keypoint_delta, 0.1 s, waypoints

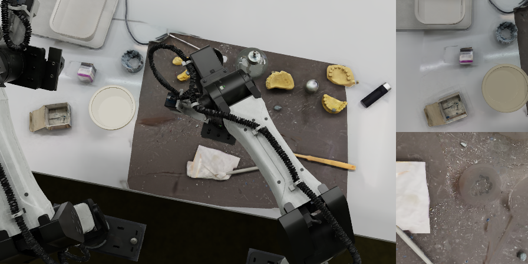R 51 971 259, 3 100 8, 28 -9 96, 45. L -283 791 328, 11 88 46, 97 0 -24, 94. Camera 1101, 0 97 24, 100 0 0

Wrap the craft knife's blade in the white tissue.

R500508499496494470497507480 L501501499498500502498499501
